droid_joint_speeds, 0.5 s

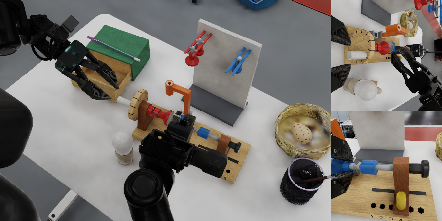R joints -18 -21 51 -109 -109 -42 -52, 519 -38 100, 72 19 -66, -66 -10 -75, 19. L joints -57 63 -79 -82 47 -7 -53, 468 184 137, 11 -84 -53, -99 -14 1, 35. Camera 18 -325 967, 47 34 -81, 59 -81 0

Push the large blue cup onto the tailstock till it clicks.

[0.01, -0.03, -0.02, -0.02, -0.01, 0.01, 0.01, 1.00, 0.00, 0.00, 0.00, 0.00, 0.00, 0.00, 0.00, 0.62]
